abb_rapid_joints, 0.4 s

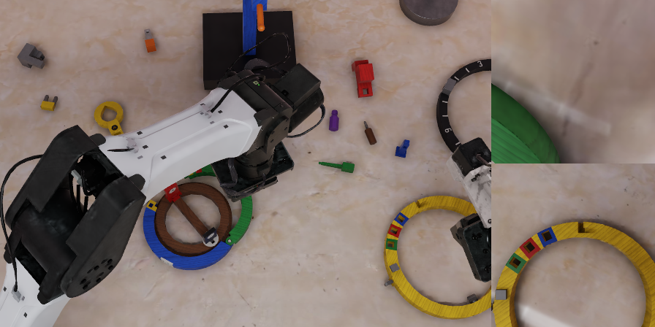R joints -2 53 41 -56 -11 -26, 203 -281 131, 38 18 -91, 43 -90 0, 24. L joints -46 132 103 -61 0 -72, 306 -10 16, 0 1 -100, 44 -90 -1, 0. Camera -6 -1 845, 39 0 -92, 0 -100 0
T_ROB_R: MoveAbsJ [-1.9,53.5,40.8,-55.6,-11.3,-26.0], vmax, fine, tool0;
T_ROB_R: g_MoveTo 24.1;
T_ROB_L: MoveAbsJ [-46.1,132.4,102.8,-60.7,0.0,-71.9], vmax, fine, tool0;
T_ROB_L: g_MoveTo 0.0;

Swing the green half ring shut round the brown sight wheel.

T_ROB_R: g_MoveTo 22.9;
T_ROB_L: MoveAbsJ [-45.2,132.1,102.2,-60.4,0.0,-75.3], vmax, fine, tool0;
